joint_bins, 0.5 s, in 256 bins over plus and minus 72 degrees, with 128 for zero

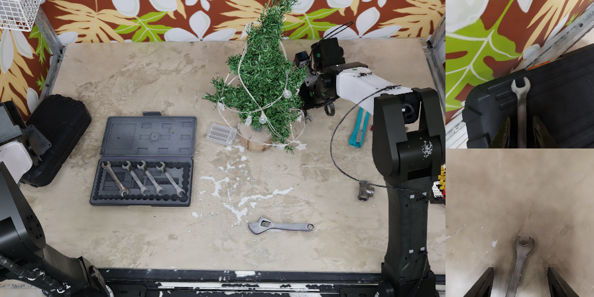R joints 12 129 96 -28 -5 -10, 524 -177 15, 44 19 -88, 39 -92 0, 57. L joints 29 90 49 -8 -12 -17, 337 524 82, 46 49 -74, 74 -67 2, 21. Camera -119 1 853, 50 5 -86, 2 -100 -4

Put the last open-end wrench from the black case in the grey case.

128 128 120 136 127 128 163 128 128 128 128 127 128 0
